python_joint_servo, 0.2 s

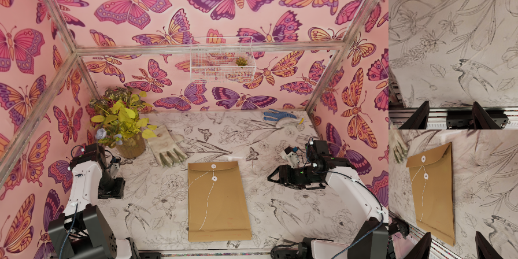R joints -6 74 51 -55 -35 3, 249 -231 143, 24 56 -79, 0 -82 -58, 55. L joints 20 81 60 -70 -1 22, 208 383 124, -1 0 -100, -3 -100 0, 56. Camera -111 69 904, 63 1 -78, -1 -100 -2
right.servo_j([-0.100, 1.290, 0.897, -0.955, -0.604, 0.053])
right.gripper.move(0.055)
left.servo_j([0.352, 1.411, 1.050, -1.227, -0.011, 0.389])
left.gripper.move(0.056)

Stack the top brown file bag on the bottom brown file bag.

finish()
